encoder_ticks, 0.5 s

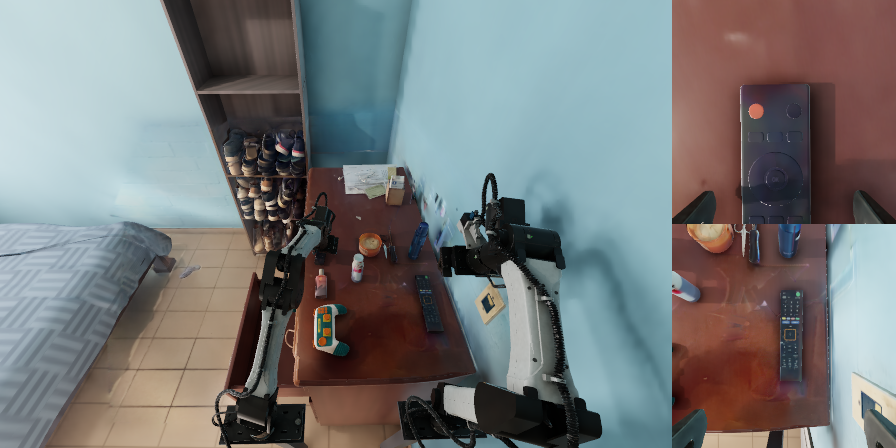R joints -14 77 98 -85 -7 -10, 270 -274 305, 45 1 -89, -3 -100 -2, 94. L joints -15 143 121 -43 -3 -6, 563 85 23, 42 -6 -91, -15 -99 0, 82. Camera -96 43 839, 70 -1 -72, -2 -100 0
1893,2921,3158,1083,1973,1932,94,1876,3675,3424,1556,2017,1983,82

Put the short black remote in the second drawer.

1893,2921,3158,1083,1973,1932,94,1880,3686,3408,1573,2018,1986,55
